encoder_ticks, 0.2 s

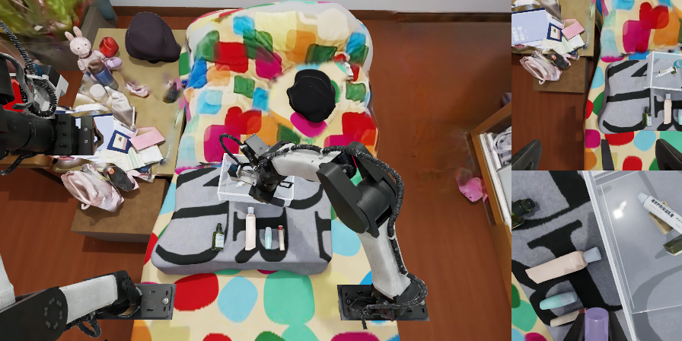R joints 41 130 84 -38 -9 -26, 303 -10 130, -3 18 -98, 92 -38 -10, 19. L joints 14 77 98 -84 6 12, 273 357 493, 48 0 -88, 1 -100 1, 94. Camera -32 7 964, 45 0 -89, 0 -100 1
2516,3529,3001,1614,1942,1755,19,2202,2921,3168,1092,2120,2179,94

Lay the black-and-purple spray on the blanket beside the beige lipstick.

2520,3467,2881,1727,2002,1919,15,2202,2921,3168,1092,2120,2179,94
